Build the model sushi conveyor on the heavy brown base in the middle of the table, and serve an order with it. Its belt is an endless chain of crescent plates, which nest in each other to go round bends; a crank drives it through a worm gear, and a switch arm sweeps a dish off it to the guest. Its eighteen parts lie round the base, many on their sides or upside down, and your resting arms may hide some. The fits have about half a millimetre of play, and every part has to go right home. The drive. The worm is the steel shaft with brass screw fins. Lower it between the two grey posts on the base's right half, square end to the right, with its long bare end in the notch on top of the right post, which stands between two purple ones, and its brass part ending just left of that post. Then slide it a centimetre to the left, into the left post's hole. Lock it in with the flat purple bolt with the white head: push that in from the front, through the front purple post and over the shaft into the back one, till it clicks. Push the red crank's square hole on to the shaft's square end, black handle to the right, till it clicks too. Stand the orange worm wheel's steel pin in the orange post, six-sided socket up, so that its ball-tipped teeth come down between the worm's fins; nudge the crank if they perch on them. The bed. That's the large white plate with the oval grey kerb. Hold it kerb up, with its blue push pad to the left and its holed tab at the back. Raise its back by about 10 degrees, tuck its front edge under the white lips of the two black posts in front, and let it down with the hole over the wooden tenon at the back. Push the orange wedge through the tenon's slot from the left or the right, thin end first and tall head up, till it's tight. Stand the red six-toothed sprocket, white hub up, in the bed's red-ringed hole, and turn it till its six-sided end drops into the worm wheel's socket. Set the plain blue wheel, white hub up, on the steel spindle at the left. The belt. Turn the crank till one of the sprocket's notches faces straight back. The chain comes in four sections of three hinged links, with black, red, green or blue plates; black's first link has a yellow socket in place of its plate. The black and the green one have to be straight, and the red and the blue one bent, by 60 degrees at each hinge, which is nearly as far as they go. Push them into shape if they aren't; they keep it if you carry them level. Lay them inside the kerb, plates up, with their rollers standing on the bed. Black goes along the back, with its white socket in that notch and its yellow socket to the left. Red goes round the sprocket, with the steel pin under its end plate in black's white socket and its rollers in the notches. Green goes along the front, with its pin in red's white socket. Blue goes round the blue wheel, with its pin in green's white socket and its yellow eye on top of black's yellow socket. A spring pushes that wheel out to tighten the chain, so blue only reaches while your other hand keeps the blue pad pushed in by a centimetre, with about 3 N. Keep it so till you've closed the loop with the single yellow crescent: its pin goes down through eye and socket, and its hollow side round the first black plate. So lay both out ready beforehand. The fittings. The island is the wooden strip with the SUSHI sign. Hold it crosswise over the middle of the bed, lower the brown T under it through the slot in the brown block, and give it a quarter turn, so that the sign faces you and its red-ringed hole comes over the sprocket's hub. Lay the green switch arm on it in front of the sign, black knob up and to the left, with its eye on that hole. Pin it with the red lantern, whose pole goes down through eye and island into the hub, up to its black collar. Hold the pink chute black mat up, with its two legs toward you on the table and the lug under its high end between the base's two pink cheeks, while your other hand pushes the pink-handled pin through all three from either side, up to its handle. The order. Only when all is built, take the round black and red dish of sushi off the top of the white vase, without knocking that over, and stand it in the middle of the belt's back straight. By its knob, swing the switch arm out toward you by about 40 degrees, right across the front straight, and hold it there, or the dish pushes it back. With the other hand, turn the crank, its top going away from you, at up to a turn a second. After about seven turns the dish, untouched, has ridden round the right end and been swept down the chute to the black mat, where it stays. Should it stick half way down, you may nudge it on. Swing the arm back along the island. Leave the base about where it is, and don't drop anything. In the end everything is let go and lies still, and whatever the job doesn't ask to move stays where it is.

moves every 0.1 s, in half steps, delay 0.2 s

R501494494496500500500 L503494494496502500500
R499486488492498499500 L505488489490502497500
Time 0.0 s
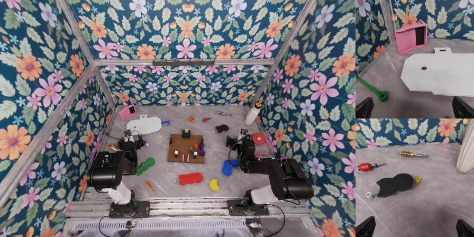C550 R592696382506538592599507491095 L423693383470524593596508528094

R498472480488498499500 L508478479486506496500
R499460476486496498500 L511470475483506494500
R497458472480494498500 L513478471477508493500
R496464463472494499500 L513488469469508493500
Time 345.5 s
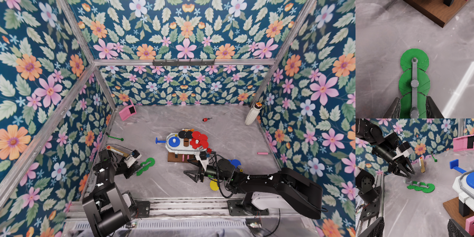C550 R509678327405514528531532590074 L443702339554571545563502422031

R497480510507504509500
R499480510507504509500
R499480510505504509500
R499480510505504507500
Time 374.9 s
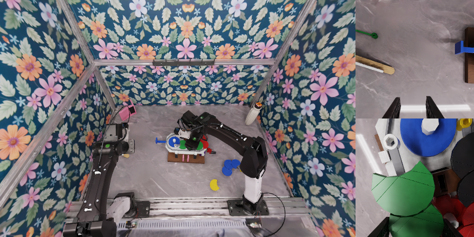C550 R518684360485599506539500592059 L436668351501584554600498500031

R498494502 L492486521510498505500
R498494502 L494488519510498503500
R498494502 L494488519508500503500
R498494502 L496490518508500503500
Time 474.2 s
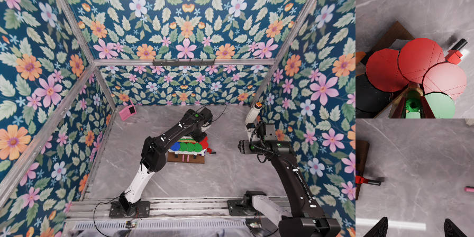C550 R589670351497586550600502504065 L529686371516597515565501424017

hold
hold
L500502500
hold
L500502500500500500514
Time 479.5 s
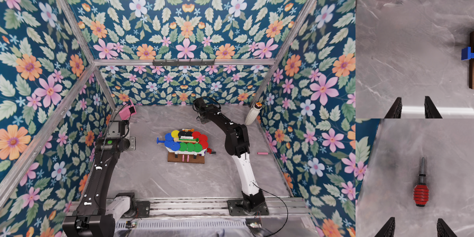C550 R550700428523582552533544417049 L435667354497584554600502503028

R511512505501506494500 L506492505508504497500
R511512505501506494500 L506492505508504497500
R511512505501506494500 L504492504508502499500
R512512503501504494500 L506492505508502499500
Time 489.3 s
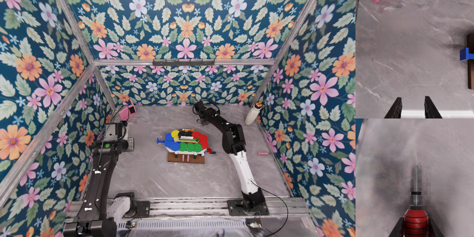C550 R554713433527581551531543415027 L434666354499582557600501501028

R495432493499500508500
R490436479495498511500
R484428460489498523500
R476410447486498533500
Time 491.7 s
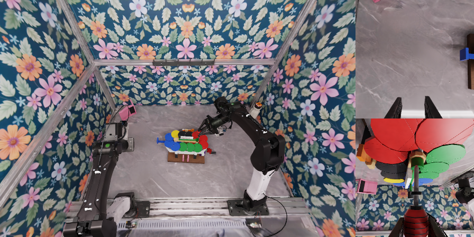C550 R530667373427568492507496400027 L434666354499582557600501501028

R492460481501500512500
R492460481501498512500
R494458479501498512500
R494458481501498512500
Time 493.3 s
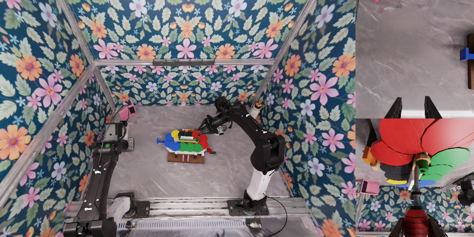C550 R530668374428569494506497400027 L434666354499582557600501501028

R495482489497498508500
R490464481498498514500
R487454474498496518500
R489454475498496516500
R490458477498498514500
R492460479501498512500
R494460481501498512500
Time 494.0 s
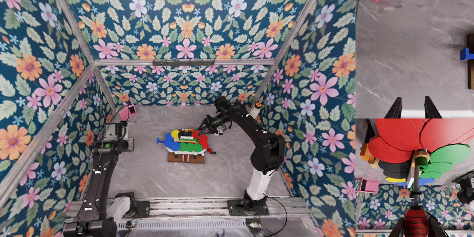C550 R529667373427568493507496400027 L434666354499582557600501501028

R494460479501498512500
R494462479501498512500
R494462479501498512500
R494462479501498510500
R494462479501498510500
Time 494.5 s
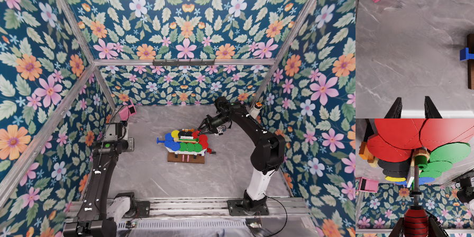C550 R529667373426567492507496400027 L434666354499582557600501501028

R496462479501498510500
R496462481501498510500
R496462481501498510500
R494462481501498510500
R494462481501498510500
R500500500500500500500
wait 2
R498496496
R496496496
R496496496
R495492489499500508500
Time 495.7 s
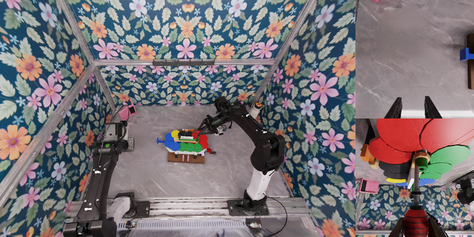C550 R530668373427568493506496400027 L434666354499582557600501501028

R492490485501500512500
R490486481500498516500
R490470481504498519500
R492460485506500517500
R492460485507500513500
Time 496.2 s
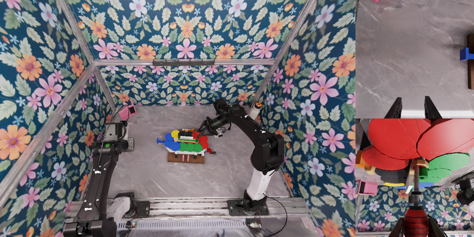C550 R529671373426567492507495400027 L434666354499582557600501501028

R493462489505500511500
R493464489505500511500
R495466487503500510500
R495466487503500510500
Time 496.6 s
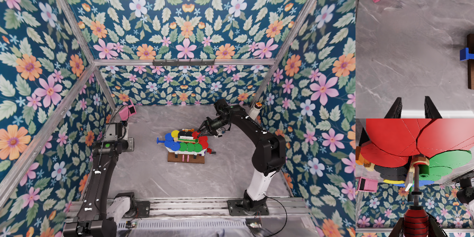C550 R529670372425565493507497400027 L434666354499582557600501501028

R495466487503500508500
R495466487503500508500
R496466485503500508500
R495466487503500508500
R496466485503500508500
R496466485501500508500
R496466485501500508500
R496466485501500508500
R496466485503500508500
R496466485503500508500
R495468487501498508500
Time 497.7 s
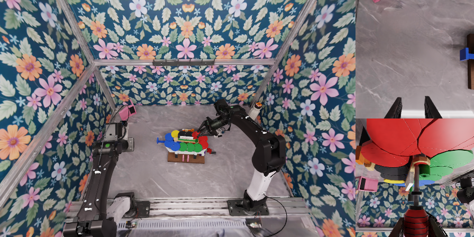C550 R529670372424565493507497400027 L434666354499582557600501501028

R495476489501498508500
R497480492499498506500
R497482492
R497482492
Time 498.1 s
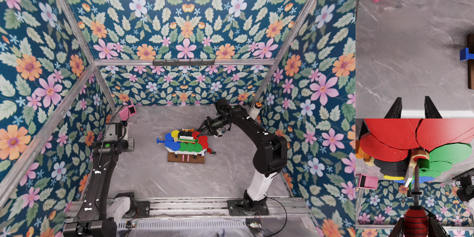C550 R529668372423564493507498400027 L434666354499582557600501501028

R497482494
R497482494
R497482494
R497482494
R497482494
R497480494
R496482496
R498484496
R498484498
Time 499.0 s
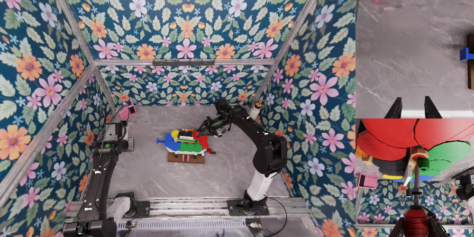C550 R528668371423563492507497400027 L434666354499582557600501501028

R498484498
R498484498
R498484500
R498484500
R498486500
R500486500
R500488500
R500488500
R498486500
R498488500
R500488500
R500488500
R500488500
R500488500
R498488498
R498492498502500502500
R498494498
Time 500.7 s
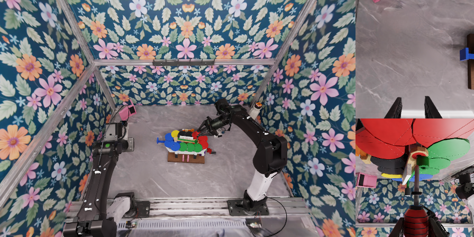C550 R528667371422563492507497400027 L434666354499582557600501501028

hold
R500498500
R500496500502500500500
hold
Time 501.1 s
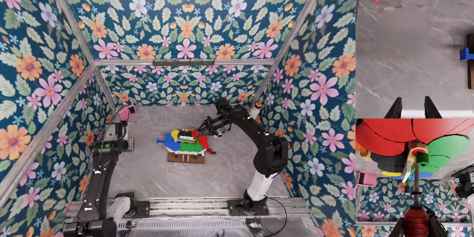C550 R528666371422562493507498400027 L434666354499582557600501501028

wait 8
R502502502
R504506504500502498500
R503506506502502496500
R504506504
R504506504
R504506504
R504508504
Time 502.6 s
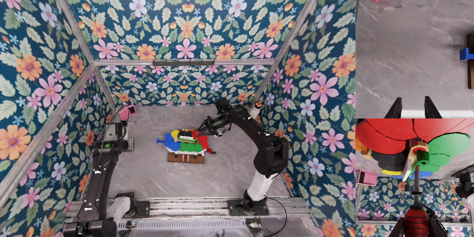C550 R528666371422562493507499400027 L434666354499582557600501501028

R504508504
R504508504
R504508504
R504508504
R504508502
R502506502
R502504500
R502504500
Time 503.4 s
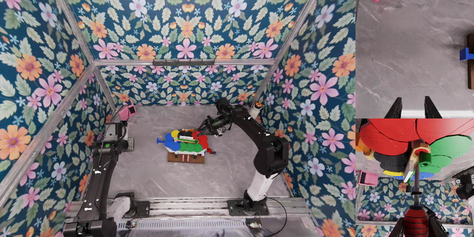C550 R528666372423563494507500400027 L434666354499582557600501501028

R502504500
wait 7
R498498496
R495494493
R493494489
R492494485
R488494479
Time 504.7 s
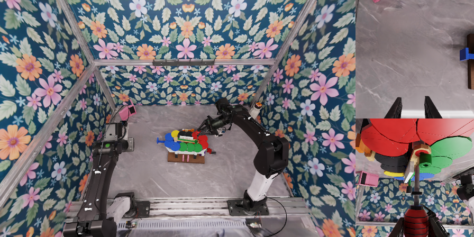C550 R528666372423563495506499400027 L434666354499582557600501501028

R486498476
R490500483
R493502491
R494502495
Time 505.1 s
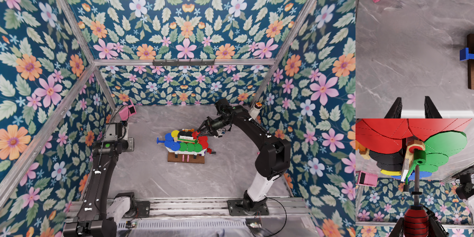C550 R527665369423563494506499400027 L434666354499582557600501501028

R494502495
R494502495
R494500495
R494500495
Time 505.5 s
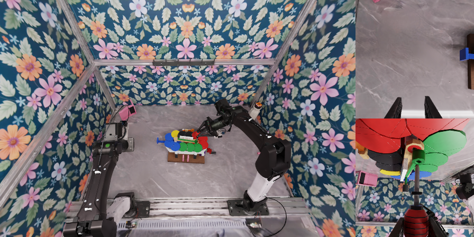C550 R527666369423563495506499400027 L434666354499582557600501501028

R495500493
R495500493
R495500493
R495500493
R495500493
R496500496
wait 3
R500506500
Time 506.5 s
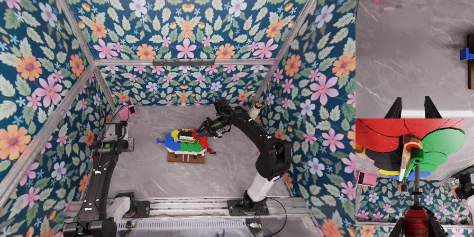C550 R527666368423563494506499400027 L434666354499582557600501501028

R500510498
R500514498
R500514500
R498512502
R498512502
R500512502
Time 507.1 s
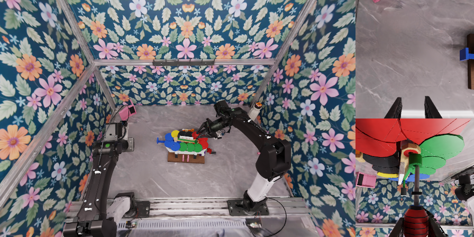C550 R527667368423563494506499400027 L434666354499582557600501501028

R500510502
R500506502
R500506502
R500506502
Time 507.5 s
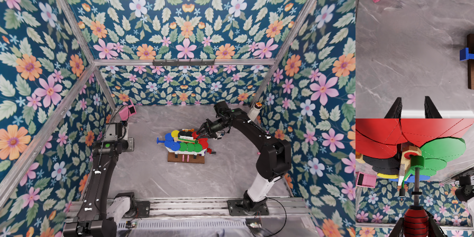C550 R527668368423563495507500400027 L434666354499582557600501501028

R500504502
R500504502
R500504502
R500504502
R500504502
R500504502
R500504502
R500504502
R502504504
R505506507
R507506509
R509506513
R509506513
R508504515
R507502513
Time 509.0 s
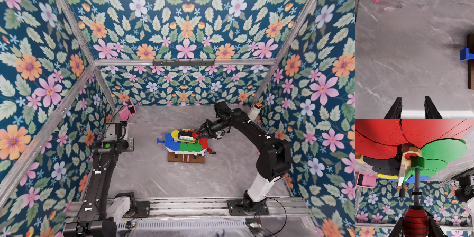C550 R527669368423563494507499400027 L434666354499582557600501501028

R505500511
R503500506
R503500506
R503500506
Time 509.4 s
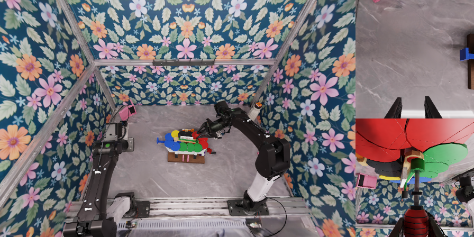C550 R528669369423564494507499400027 L434666354499582557600501501028

R503500506
R503500506
R501500506
hold
hold
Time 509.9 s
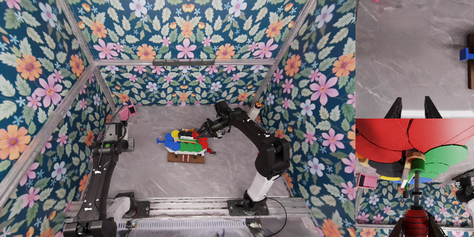C550 R528670370423564494507499400027 L434666354499582557600501501028

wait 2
R500500502
R501500506
R502504504
R502508504
R500510500
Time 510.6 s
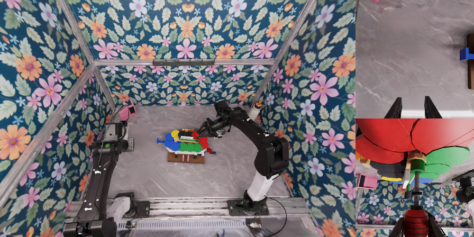C550 R528670371423564494507499400027 L434666354499582557600501501028

R500514500
R500514500
R500514498
R500514496
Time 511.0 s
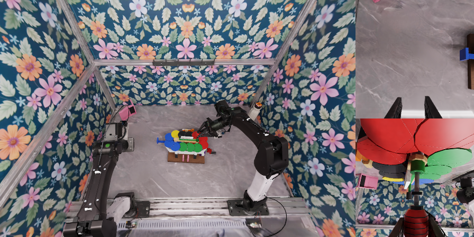C550 R529670371423564495507500400027 L434666354499582557600501501028

R498514496
R498512496
R498512496
R500512496
R500512496
R499512494
R499512494
R499512494
R500512496
R500512496
R500508496
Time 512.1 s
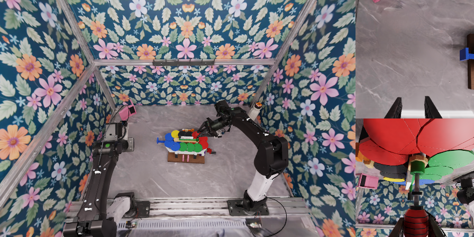C550 R529671371423564495507500400027 L434666354499582557600501501028

R498508496
R498508496
R500508496
R500506496
R500506496
R498506496
R498506496
R498506496
R500506496
R500506496
R500506496
R500504498
R500504498
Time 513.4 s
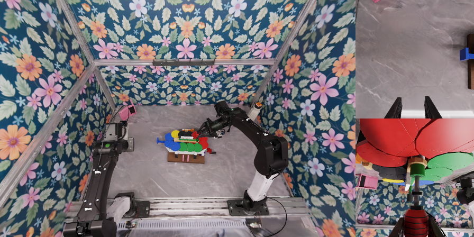C550 R528671371423563495507500400027 L434666354499582557600501501028

R500510498
R500514500
R500522500
R502528500
R502532500
R502532500
R502524500
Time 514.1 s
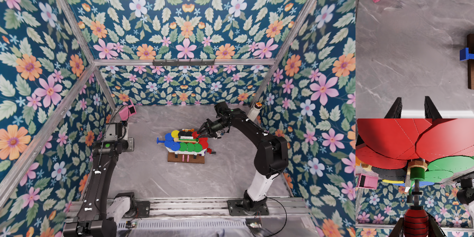C550 R528673371422563494507500400027 L434666354499582557600501501028

R502518500
R502512500
R502510500
R502510500
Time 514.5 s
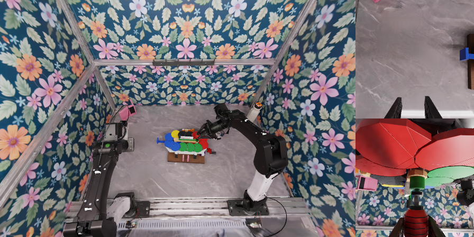C550 R528675371422563494507499400027 L434666354499582557600501501028

R502510500
R500510500
R502508500
R502506500
R502504500
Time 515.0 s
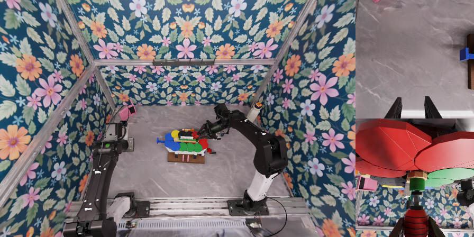C550 R528676371422563494507499400027 L434666354499582557600501501028

R502504500
R502504500
R502504500
R502504500
R502504500
R502504500
R502504500
R502504500
R502504500
R502502500
R500500500
R500500500500500500525
R502500500500500500525
R500498500500500500516
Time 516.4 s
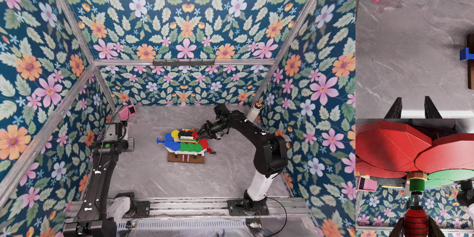C550 R529676371422563494507499400036 L434666354499582557600501501028

R500496500
R498496500
R500494500
R498494500
R500494500
R498494500
R498494500
R498494500
R500494500
R500494500
R498494500
R498494500
R498494500
R500494500
R498494500
R498494500
R506486501
R514478502
R518466500
R522456500
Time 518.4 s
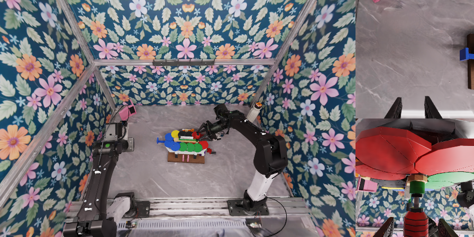C550 R529677372423563494507500400051 L434666354499582557600501501028

R524444501
R526440497
R525442495
R521448492
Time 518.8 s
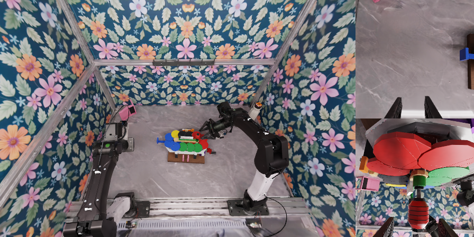C550 R534672373423564496506500400051 L434666354499582557600501501028

R526468487496498498500
R532486485497498494500
R552502484498500484500
R568512483501500476500
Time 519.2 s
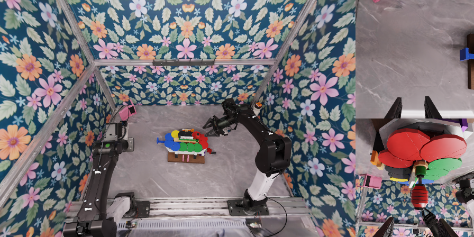C550 R538668373424565496506500400051 L434666354499582557600501501028

R593522480502502466500
R609528476502502460500
R628536468503502452494
R639534463504502446494
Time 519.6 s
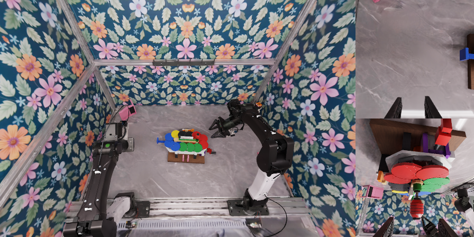C550 R551674373434575497503499400051 L434666354499582557600501501028

R647532462506502442488
R649530464506500440488
R651534466507500438492
R652534470507500438500
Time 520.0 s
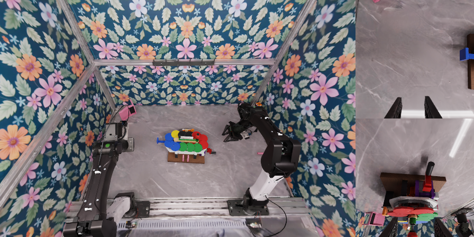C550 R574683369456590500498499400037 L434666354499582557600501501028

R653534476509500437500
R653530482511500437500
R646526488511500439500
R640522493510500441500
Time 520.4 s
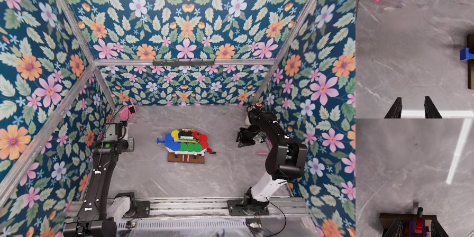C550 R596692364482598500495499400035 L434666354499582557600501501028

R629516498512498445500
R619510499512498449500
R606502502511498455500
R596496504513500457500
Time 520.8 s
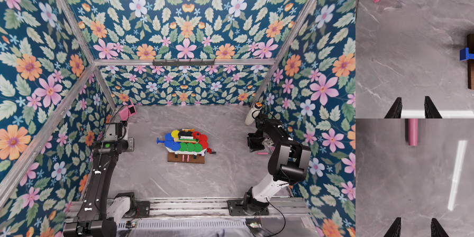C550 R615700361506600500494501400035 L434666354499582557600501501028

R574500508512498467500
R555506510509498475500
R539502512508498481500
R529504513507500487500
